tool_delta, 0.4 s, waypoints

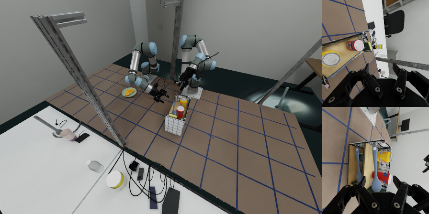R 55 689 714, 83 50 -24, 50 -86 -9, 88. L 154 523 680, -52 57 -63, -41 -82 -41, 80. Camera 955, 0 74 67, 100 -1 0

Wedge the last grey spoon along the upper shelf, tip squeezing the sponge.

done
